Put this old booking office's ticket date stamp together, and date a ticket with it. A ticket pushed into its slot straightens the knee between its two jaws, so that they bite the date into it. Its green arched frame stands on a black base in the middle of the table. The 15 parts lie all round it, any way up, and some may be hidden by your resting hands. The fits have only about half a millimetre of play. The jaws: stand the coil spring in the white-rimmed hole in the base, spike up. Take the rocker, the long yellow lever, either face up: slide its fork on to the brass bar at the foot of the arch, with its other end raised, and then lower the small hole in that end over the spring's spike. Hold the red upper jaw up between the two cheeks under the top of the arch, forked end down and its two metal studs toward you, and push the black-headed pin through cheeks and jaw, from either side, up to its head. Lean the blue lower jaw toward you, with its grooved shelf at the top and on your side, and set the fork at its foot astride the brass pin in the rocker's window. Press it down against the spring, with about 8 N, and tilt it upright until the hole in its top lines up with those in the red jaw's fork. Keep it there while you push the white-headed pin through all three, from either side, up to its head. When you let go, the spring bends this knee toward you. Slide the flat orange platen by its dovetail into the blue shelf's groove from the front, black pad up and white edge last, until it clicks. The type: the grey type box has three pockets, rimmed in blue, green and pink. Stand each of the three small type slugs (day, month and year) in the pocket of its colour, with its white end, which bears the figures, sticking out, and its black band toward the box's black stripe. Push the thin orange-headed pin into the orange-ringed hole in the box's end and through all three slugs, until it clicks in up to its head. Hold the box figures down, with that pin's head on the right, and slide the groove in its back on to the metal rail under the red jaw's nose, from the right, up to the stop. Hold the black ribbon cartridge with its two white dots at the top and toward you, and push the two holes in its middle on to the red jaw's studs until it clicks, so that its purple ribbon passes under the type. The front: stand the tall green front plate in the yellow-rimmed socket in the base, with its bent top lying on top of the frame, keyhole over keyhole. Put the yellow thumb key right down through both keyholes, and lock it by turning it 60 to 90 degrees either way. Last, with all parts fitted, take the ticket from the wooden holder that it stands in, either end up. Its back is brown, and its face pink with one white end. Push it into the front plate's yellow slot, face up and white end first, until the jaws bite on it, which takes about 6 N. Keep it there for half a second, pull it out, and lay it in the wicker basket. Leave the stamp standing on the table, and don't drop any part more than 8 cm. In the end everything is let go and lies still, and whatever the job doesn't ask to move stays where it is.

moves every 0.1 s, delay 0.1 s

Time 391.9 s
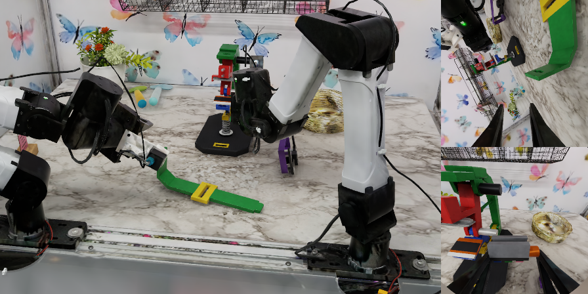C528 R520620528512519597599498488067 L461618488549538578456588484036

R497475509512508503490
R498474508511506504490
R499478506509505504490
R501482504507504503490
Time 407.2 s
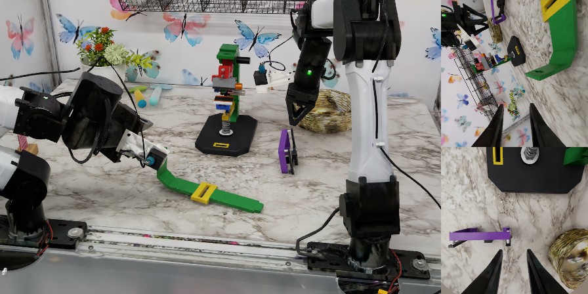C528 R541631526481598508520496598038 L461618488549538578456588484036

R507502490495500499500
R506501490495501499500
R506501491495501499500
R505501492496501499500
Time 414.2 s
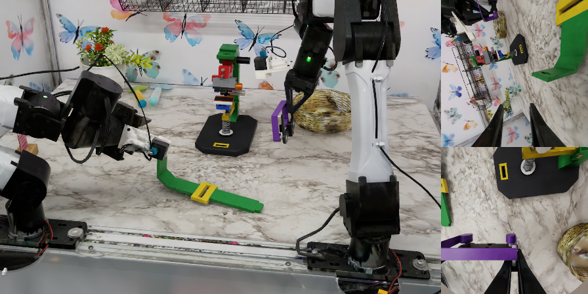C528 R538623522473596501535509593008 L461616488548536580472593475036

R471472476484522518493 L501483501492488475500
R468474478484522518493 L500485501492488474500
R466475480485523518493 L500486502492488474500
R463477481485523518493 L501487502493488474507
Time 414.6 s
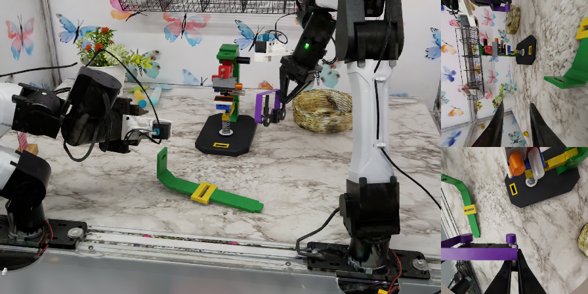C528 R532615516460592497551526582008 L461612488546532583496594466036

R460480480485522519493 L502486503493488473507
R460486480484522519493 L503486503493488473506
R459489484485523519493 L502485504492488472500
R458491488486523519493 L502485504492488472500
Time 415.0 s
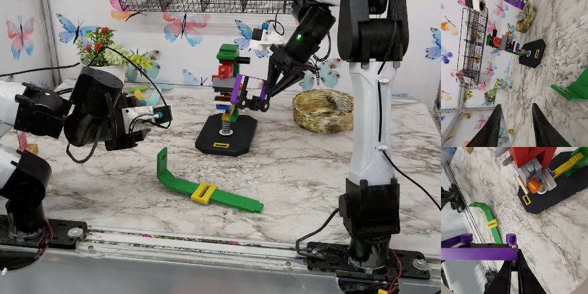C528 R523608510447584496562543565008 L461610489543528586521590461044

R457491491487523519493 L502486503493488472500
R457493493488523519493 L503488503493488472505
R457494495489523519493 L503489504493488473505
R457496497489523520493 L502489505493487472505
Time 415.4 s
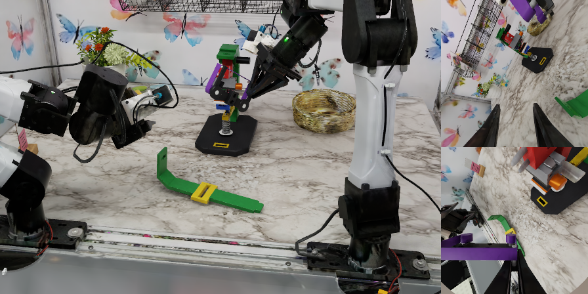C528 R512606504435576499568559544008 L462608490539524589545579458047

R456496500490523520493 L501489506493487472500
R457497503490522520493 L501490506493487472500
R457498505491522520493 L500491506493488472500
R459499506491522520493 L501492506493488472505
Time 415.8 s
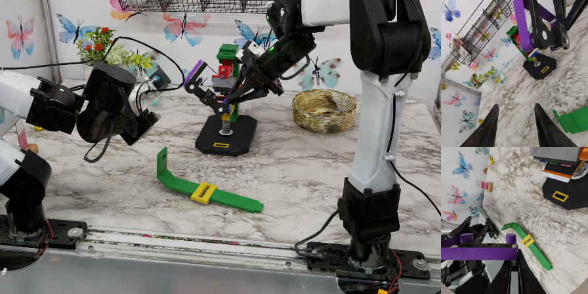C528 R502607500426567505567572521008 L463606492534522591567562460051

R459499507492523520493 L500494506493488473505
R461498510493523520493 L500495507493487473500
R462498512494524520493 L499496508493487473500
R465499516494525520493 L499497508493487473500
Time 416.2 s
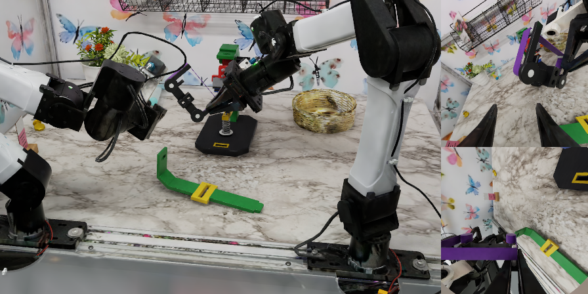C528 R491611497420558513558581497008 L464605493529522593584541464055

R467500517495525520493 L498498508493487474500
R469500519495525520493 L498498508493487474500
R471501520495526521493 L498500508493487475500
R474503522497522518493 L497504507493487478500
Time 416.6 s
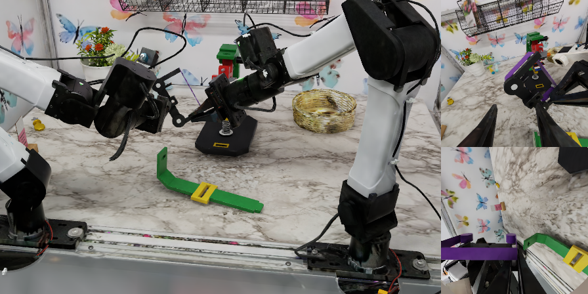C528 R482615497417550526545586477008 L465605495524523594595516472055

R479506521498518515493 L496505506494488480500
R484503520500514512493 L495505505495490484500
R488502517502510510493 L494505506495491486500
R490502513504506507493 L495505506496491487500
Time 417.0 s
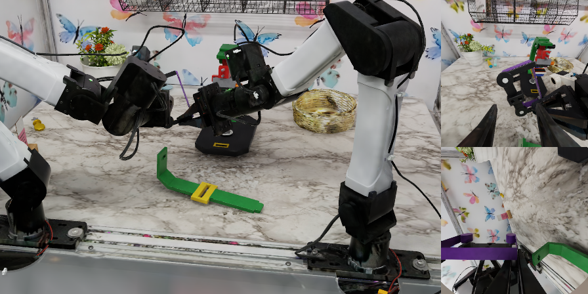C528 R477618500417544536531588465008 L466606497520525595598494481055

R491505510504504505493 L496505505496492488500
R492505507504502504493 L497506503497494491500
R493504505504501504493 L496506504496494492500
R495502504504501503493 L496506504496493491500
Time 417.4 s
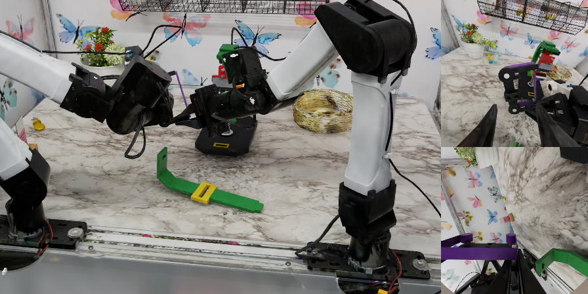C528 R475620503418542539528589464008 L466606499517526595597480489055

R495500503504501503493 L497507505497494493500
R496501503504501503493 L497508504497496496500
R496501502504500503493 L497508503498498499500
R497501502504500503493 L498506501
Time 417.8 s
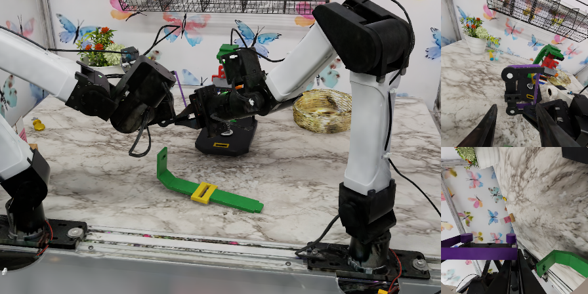C528 R475620503418541539527589464008 L465607500513527595596471495055

R497499502503500502493 L499505500
R497495503503500502493 L499505500
R498493502503500502493 L499505500
R499495502 L499505500
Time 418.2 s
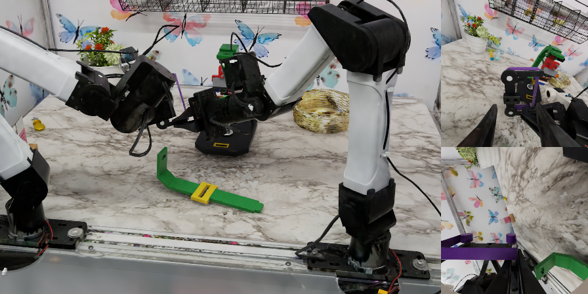C528 R474621503417539540526590466008 L465607500513527595595470495055

R500498501 L499505500
L498504500
L498504500
L498503499
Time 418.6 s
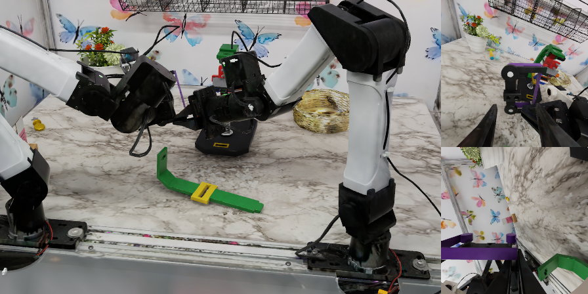C528 R474620504417537541525591467008 L466608501513528595595470495055

L498503499
L498503499
L498503499
L498503499
L499502499
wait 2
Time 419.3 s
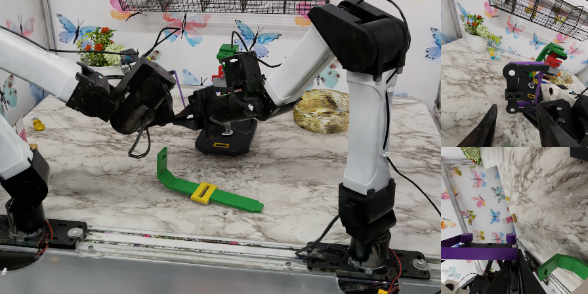C528 R474620504417537541525591467008 L465609500513528595596471496055

hold
L499499504500500501500
L498499507
L499500510500500502500
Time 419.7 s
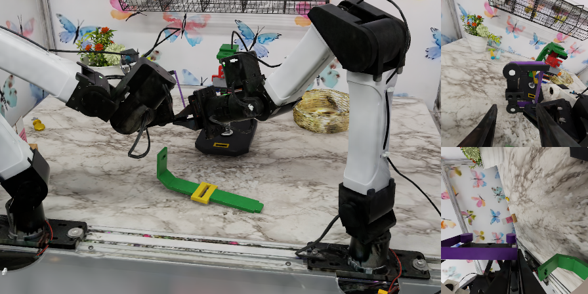C528 R474620504417537541525591467008 L465609501513529595596472496055

L501501510
L504500508
L505501508
L505501508
